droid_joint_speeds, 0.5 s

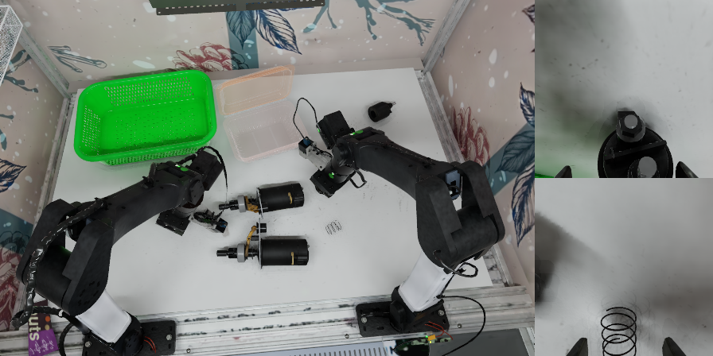R joints 19 103 66 -43 -2 -20, 335 -183 37, 14 11 -98, 63 -78 0, 51. L joints -32 102 62 -52 -25 82, 285 206 41, 18 38 -91, -90 43 0, 70. Camera -43 -7 847, 45 -3 -89, -8 -100 -1

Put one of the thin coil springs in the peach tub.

[0.00, 0.01, -0.05, 0.06, 0.00, 0.00, 0.47, 0.01, 0.00, -0.03, 0.04, 0.00, 0.01, 0.25]
